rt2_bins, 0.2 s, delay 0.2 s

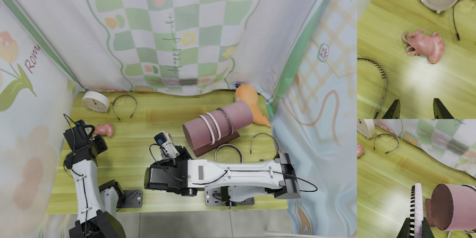R 141 -3 245, 80 18 -57, 38 -89 26, 15. L 212 320 116, 52 18 -83, 43 -90 7, 41. Camera -111 -38 954, 46 1 -89, -2 -100 -2

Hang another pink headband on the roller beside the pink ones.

0 128 128 128 128 128 128 255 129 127 129 128 127 125 139
